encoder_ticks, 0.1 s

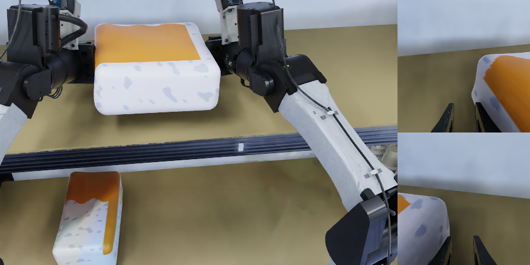R joints 21 86 107 -34 4 5, 417 -120 487, 93 29 -22, 29 -96 -6, 27. L joints -22 88 117 -48 -6 -6, 400 124 490, 91 -26 -32, -26 -96 7, 27. Camera -351 -3 868, 79 -9 -61, -12 -99 -1
2290,3023,3261,1665,2089,2100,27,1793,3050,3378,1507,1981,1979,27

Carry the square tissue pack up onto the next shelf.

2306,3037,3252,1704,1994,2088,31,1770,3064,3338,1558,2043,1967,31
